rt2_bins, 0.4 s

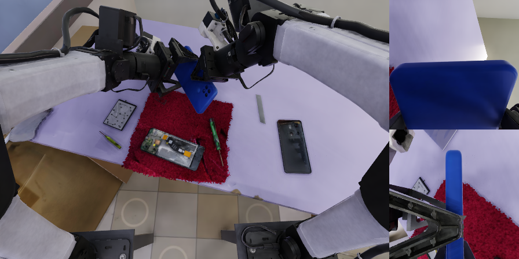R 385 -36 143, 26 59 -77, 33 -80 -50, 13. L 409 -8 131, 31 -81 -50, 21 -46 86, 84. Camera 50 -3 556, 42 -4 -91, -5 -100 2

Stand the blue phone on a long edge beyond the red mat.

0 128 128 127 125 125 132 255 127 130 129 128 128 128 0
